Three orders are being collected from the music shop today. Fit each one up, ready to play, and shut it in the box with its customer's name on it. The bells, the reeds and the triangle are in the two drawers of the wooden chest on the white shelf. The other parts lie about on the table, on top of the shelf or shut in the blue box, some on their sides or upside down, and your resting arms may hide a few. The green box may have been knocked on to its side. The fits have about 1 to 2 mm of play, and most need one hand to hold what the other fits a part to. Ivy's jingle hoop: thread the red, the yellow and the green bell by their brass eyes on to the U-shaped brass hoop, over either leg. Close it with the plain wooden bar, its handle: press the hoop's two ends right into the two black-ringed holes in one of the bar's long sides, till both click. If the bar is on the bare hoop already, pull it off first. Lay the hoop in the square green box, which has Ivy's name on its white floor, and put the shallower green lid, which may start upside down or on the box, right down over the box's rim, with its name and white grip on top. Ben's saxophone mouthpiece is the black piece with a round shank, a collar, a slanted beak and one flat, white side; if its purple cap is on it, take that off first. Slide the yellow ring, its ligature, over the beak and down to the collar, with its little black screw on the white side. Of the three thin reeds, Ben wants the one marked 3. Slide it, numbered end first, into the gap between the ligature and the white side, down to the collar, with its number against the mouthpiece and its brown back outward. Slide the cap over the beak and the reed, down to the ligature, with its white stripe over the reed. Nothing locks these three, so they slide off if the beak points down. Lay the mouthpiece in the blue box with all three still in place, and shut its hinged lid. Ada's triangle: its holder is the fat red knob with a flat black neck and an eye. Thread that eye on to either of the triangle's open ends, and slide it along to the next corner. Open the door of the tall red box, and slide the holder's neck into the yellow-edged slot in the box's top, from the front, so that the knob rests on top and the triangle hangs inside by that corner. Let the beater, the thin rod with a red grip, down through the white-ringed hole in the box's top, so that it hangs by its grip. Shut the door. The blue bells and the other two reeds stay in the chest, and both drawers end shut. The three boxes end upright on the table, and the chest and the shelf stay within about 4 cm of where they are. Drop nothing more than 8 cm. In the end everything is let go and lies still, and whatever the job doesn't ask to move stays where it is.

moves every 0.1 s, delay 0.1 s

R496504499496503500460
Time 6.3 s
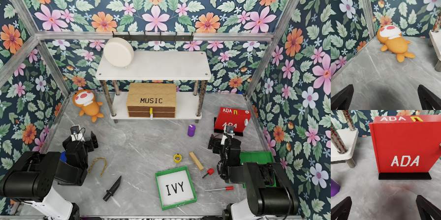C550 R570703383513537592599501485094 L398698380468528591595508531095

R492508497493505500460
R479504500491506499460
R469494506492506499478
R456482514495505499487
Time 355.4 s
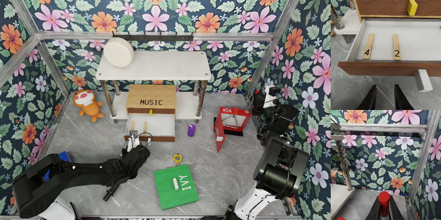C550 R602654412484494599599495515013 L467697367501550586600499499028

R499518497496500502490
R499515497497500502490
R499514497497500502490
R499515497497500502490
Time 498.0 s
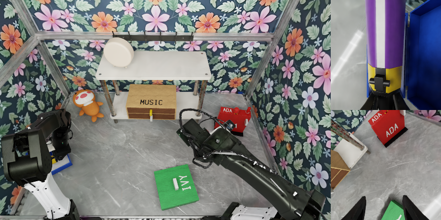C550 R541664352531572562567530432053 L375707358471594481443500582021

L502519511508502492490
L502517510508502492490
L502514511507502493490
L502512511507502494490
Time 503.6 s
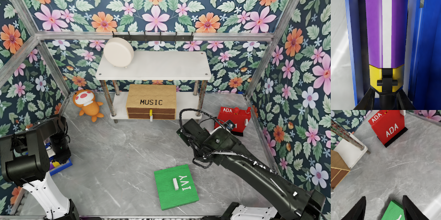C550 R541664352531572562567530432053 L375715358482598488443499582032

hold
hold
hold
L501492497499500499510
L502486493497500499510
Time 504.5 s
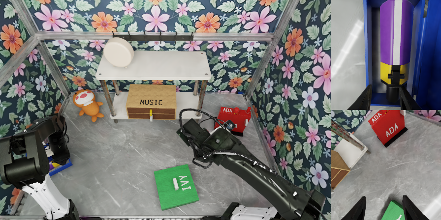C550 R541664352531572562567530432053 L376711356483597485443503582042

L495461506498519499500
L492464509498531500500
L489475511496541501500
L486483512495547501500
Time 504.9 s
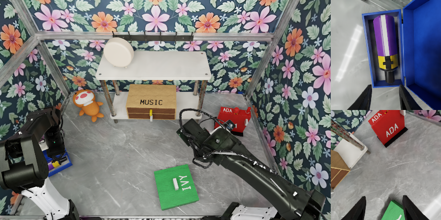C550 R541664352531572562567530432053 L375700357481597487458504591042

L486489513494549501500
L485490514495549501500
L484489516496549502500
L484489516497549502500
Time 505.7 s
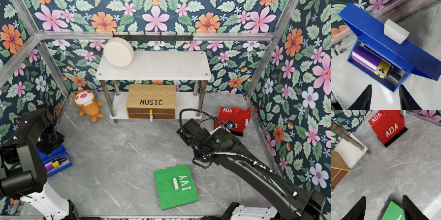C550 R541664352531572562567530432053 L371696358475596493545518587042

L488493516497550501500
L489493516498550501500
L490492517498550501500
L490492518498550501500
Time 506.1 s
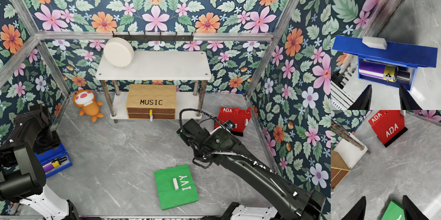C550 R541664352531572562567530432053 L368694358474596497579523557042

L490492518499550500500
L490491519499550500500
L490489519500551500500
L490487521501551500500
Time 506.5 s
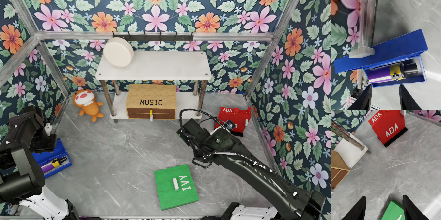C550 R541664352531572562567530432053 L366694357477597500596523514042

L488486522502551501500
L488486522501551501500
L489489520500550500500
L490491519499550499500
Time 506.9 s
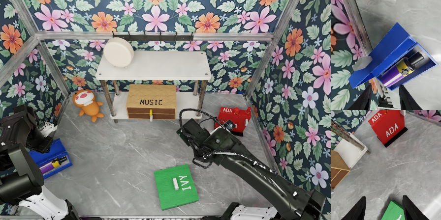C550 R541664352531572562567530432053 L363691358480598506593521469042

L490494517498547499500
L490495516498545499500
L490495516500538499500
L490495517501531499500
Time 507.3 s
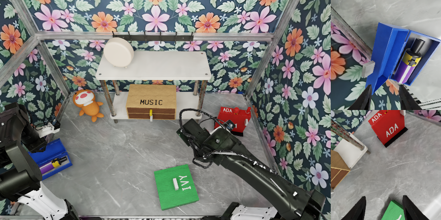C550 R541664352531572562567530432053 L359689359484599507572516432042

L491497517503521499500
L492497517504513499500
L494499515505507499500
L495498515505504499500
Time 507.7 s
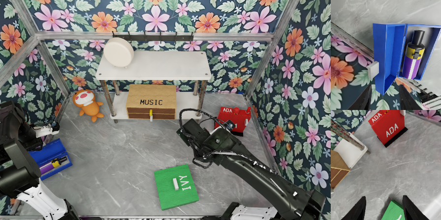C550 R541664352531572562567530432053 L357688360486599508558515420042

L495499514505503499500
L495499515505502499500
L495499515505502499500
L495499515505502499500
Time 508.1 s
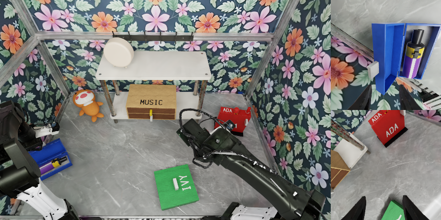C550 R541664352531572562567530432053 L357688360487599508556514419042

L496499512505501499500
L497499509504501500500
L497499506503500501500
L498499505
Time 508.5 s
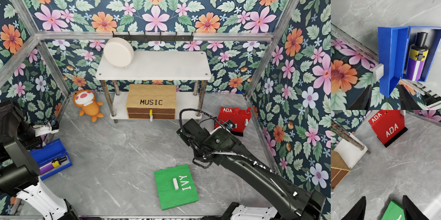C550 R541664352531572562567530432053 L356688362488599511556516419042

L499499503
hold
hold
hold
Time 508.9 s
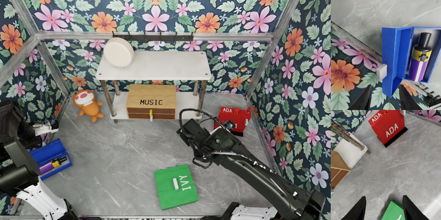C550 R541664352531572562567530432053 L356688363487598512556517419042

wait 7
L498507504501501501500
L496514509503502502500
L495522510503502502500
L496529508
L502520498504501503500
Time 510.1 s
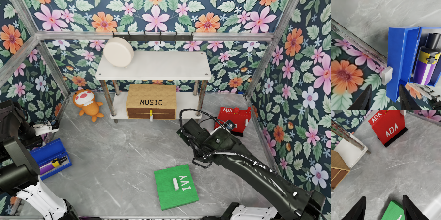C550 R541664352531572562567530432053 L354691365485598515555521419042

L508508489508501505500
L515495479513501508500
L515479478518501512500
L519481474519501512500
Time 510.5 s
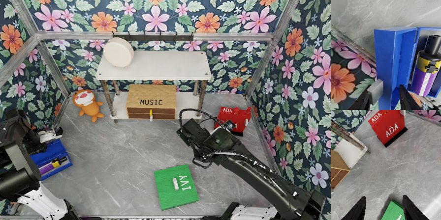C550 R541664352531572562567530432053 L357696361481596521554528420042

L519489474518501512500
L516496477519501512500
L514498480521502513500
L510501486521502513500
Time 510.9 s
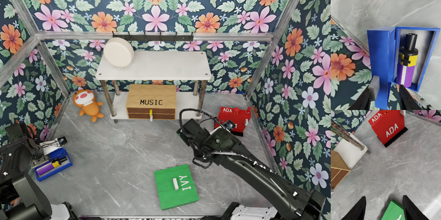C550 R541664352531572562567530432053 L365694350470588537549547427042

L508503490522502514500
L504505495520501513500
L503508496518501512500
L502508499516501511500
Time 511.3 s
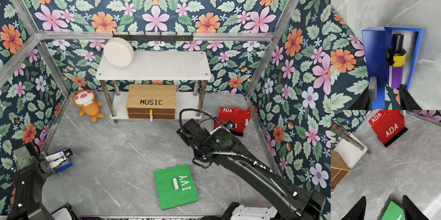C550 R541664352531572562567530432053 L369699343462577550543563436042

L501509499515501510500
L504515496510501507500
L506519493506501503500
L507521491502501501500
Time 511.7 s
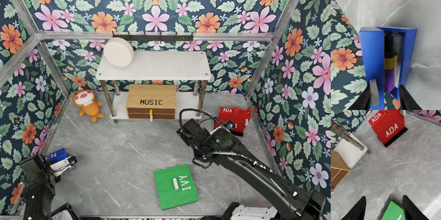C550 R541664352531572562567530432053 L371705340457570558539572442042

L510513487500501499500
L511502486500501499500
L511496486500501500500
L512501486498501498500
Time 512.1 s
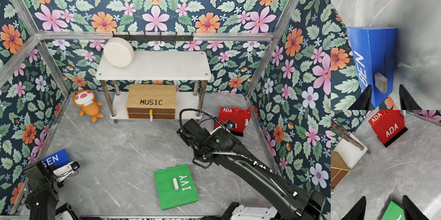C550 R541664352531572562567530432053 L374708336457570557540572442042

L508498490499501499500
L503490496502501502500
L500488500504501503500
L498489502504501503500
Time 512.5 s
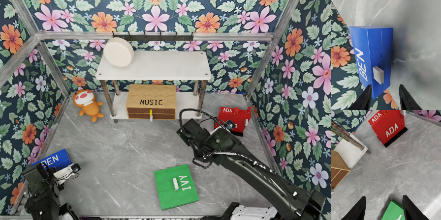C550 R541664352531572562567530432054 L376706333457570557540572443042

L498492503503501502500
L498492503503501502500
L498492504503501502500
L498491504503501503500
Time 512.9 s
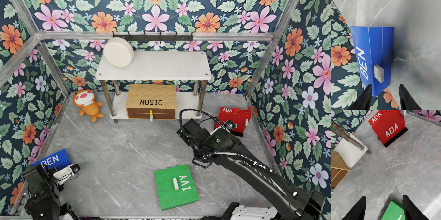C550 R541664352531572562567530432054 L376706333457570558540572443042

L498492504503501503500
L498493504502501502500
L499496503
L499497502
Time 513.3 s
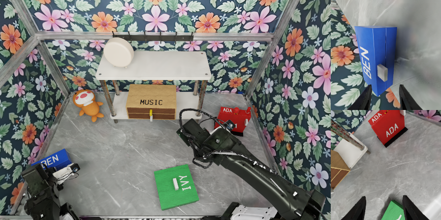C550 R541664352531572562567530432054 L376705333456568559538573444042

hold
hold
hold
L501497498499500499500
L504495495497500497500
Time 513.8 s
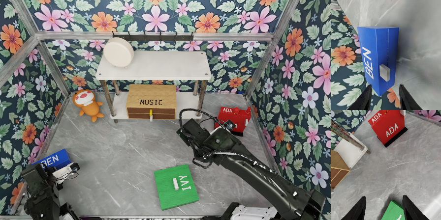C550 R541664352531572562567530432054 L376704334456567560537574444042

L503485496497500498500
L503479496497500498500
L502480497499500499500
L501484498500500499500
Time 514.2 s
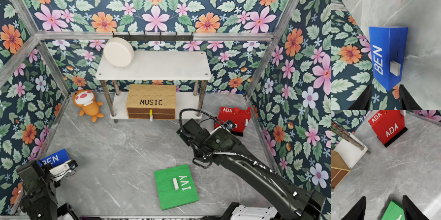C550 R541664352531572562567530432054 L375697335456566560537575445042

L502496496
L503502496497500498500
L504504496497500498500
L504504496497500498500
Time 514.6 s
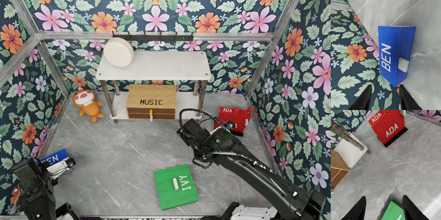C550 R541664352531572562567530432054 L375693335455565561536576446042

L503504496
L502504496
L502503497
L501502497
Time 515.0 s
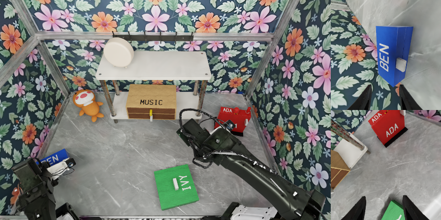C550 R541664352531572562567530432054 L375694334456567560537575445042

hold
hold
hold
hold
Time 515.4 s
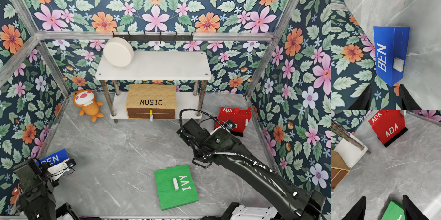C550 R541664352531572562567530432054 L376694334457568559538574444042

hold
hold
hold
hold
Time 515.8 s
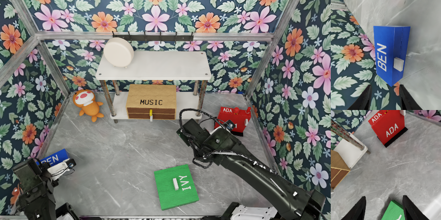C550 R541664352531572562567530432054 L376694334456568559538574444042

hold
hold
hold
hold
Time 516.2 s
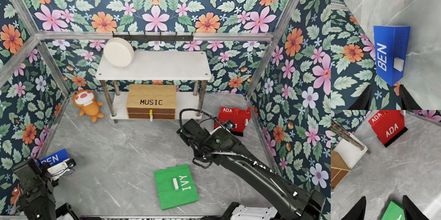C550 R541664352531572562567530432054 L375694334456568559538574444042

hold
hold
hold
hold
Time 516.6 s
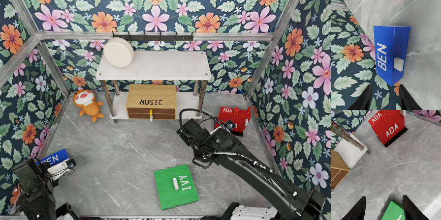C550 R541664352531572562567530432054 L375694334456568559538574444042

done
